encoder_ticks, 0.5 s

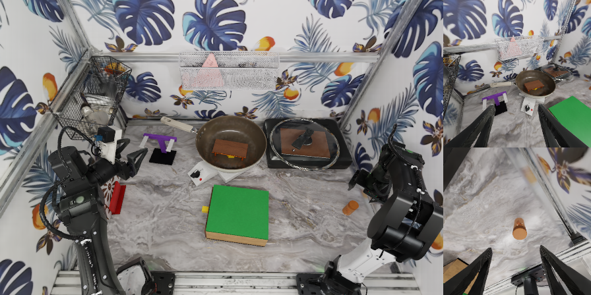R joints -29 97 80 -70 -2 10, 279 -461 133, 6 -1 -100, -64 -77 -3, 74. L joints 32 55 60 -22 57 15, 302 304 371, 85 -49 -17, -50 -86 0, 64. Camera -122 54 902, 62 0 -78, 0 -100 1
1718,3148,2960,1253,2031,2162,74,2412,2673,2730,1792,2697,2220,64

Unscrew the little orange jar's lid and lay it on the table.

1716,3158,2934,1254,2045,2169,74,2412,2673,2730,1792,2697,2220,65
